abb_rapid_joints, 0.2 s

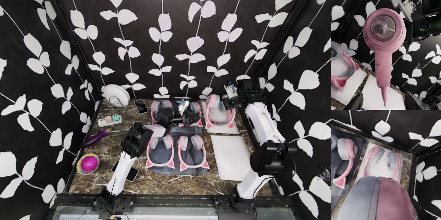R joints -1 102 102 -48 4 -22, 482 -329 267, 66 -8 -74, 21 -94 29, 58. L joints -34 138 89 58 50 -46, 420 -139 199, 8 -99 11, -78 1 62, 60. Camera -109 58 897, 64 -1 -77, 0 -100 2
T_ROB_R: MoveAbsJ [-1.0,102.3,101.7,-47.7,3.7,-21.6], vmax, fine, tool0;
T_ROB_R: g_MoveTo 57.5;
T_ROB_L: MoveAbsJ [-34.2,137.5,89.3,57.9,50.4,-46.0], vmax, fine, tool0;
T_ROB_L: g_MoveTo 60.2;

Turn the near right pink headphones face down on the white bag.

T_ROB_R: MoveAbsJ [-1.0,102.3,101.4,-47.6,3.6,-21.8], vmax, fine, tool0;
T_ROB_R: g_MoveTo 16.7;
T_ROB_L: MoveAbsJ [-34.3,137.9,89.6,58.2,50.2,-46.1], vmax, fine, tool0;
T_ROB_L: g_MoveTo 60.0;
